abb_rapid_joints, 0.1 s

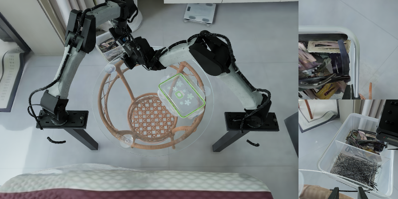R joints 61 144 97 18 5 3, 331 162 12, 49 71 -50, 82 -57 0, 24. L joints -27 153 130 -64 -14 -61, 479 198 -35, 16 19 -97, 57 -82 -7, 2. Camera -294 8 811, 44 2 -90, 2 -100 -2
T_ROB_R: MoveAbsJ [60.7,144.2,96.6,17.5,4.5,2.8], vmax, fine, tool0;
T_ROB_R: g_MoveTo 23.7;
T_ROB_L: MoveAbsJ [-27.3,153.1,130.4,-64.1,-14.1,-61.3], vmax, fine, tool0;
T_ROB_L: g_MoveTo 1.7;

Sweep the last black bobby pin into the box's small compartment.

T_ROB_R: MoveAbsJ [59.8,151.6,106.0,8.4,3.1,1.9], vmax, fine, tool0;
T_ROB_R: g_MoveTo 24.1;
T_ROB_L: MoveAbsJ [-27.3,153.5,130.2,-63.4,-13.5,-61.8], vmax, fine, tool0;
T_ROB_L: g_MoveTo 0.0;
